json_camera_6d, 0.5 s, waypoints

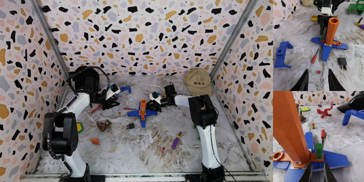R 70 104 999, -96 24 14, -9 -74 66, 20. L -116 60 881, 75 16 65, 36 72 -59, 34. Camera 867, 3 -65 -76
{"right": {"position": [0.070, 0.104, 0.999], "rotation": [-0.268, -0.623, -0.735, -0.090, -0.743, 0.663], "gripper": 0.020}, "left": {"position": [-0.116, 0.060, 0.881], "rotation": [0.562, -0.672, -0.482, 0.357, 0.723, -0.592], "gripper": 0.034}}

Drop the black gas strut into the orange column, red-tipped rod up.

{"right": {"position": [0.130, 0.071, 0.937], "rotation": [-0.346, -0.623, -0.701, 0.042, -0.757, 0.652], "gripper": 0.019}, "left": {"position": [-0.193, 0.045, 0.924], "rotation": [0.723, -0.632, -0.279, 0.443, 0.734, -0.515], "gripper": 0.033}}
